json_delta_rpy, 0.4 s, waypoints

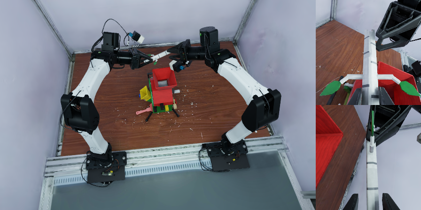R 379 -54 316, 42 83 -36, 34 23 91, 28. L 372 48 298, 10 -94 -32, -89 -23 39, 20. Camera -199 45 936, 46 -2 -89, -9 -100 -2

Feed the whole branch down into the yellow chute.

{"right": {"position": {"x": 8.0, "y": 26.0, "z": -7.3}, "rotation": {"roll": -1.3, "pitch": 0.2, "yaw": 0.2}}, "left": {"position": {"x": 0.0, "y": 0.0, "z": -0.4}, "rotation": {"roll": 0.1, "pitch": 0.1, "yaw": 0.1}, "grip": 0.00}}
